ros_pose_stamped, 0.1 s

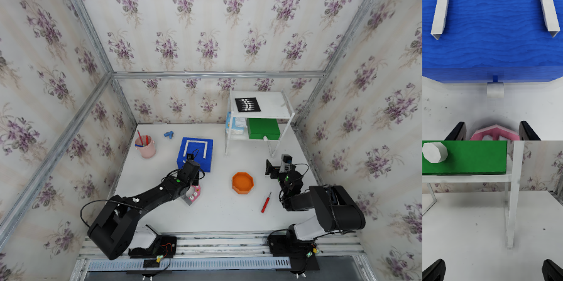R 363 -299 114, 98 1 -18, 0 -100 -4, 93. L 312 153 87, 68 -7 -73, -12 -99 -2, 50. Camera -119 65 882, 63 -2 -77, -1 -100 1
right_pose: {position: {x: 0.3630, y: -0.2992, z: 0.1137}, orientation: {x: -0.768, y: 0.010, z: -0.640, w: 0.015}}
right_gripper: {position: 0.0934}
left_pose: {position: {x: 0.3122, y: 0.1525, z: 0.0869}, orientation: {x: 0.928, y: -0.059, z: 0.369, w: 0.013}}
left_gripper: {position: 0.0500}

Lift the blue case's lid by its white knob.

left_pose: {position: {x: 0.3140, y: 0.1513, z: 0.0911}, orientation: {x: 0.926, y: -0.055, z: 0.374, w: 0.016}}
left_gripper: {position: 0.0498}
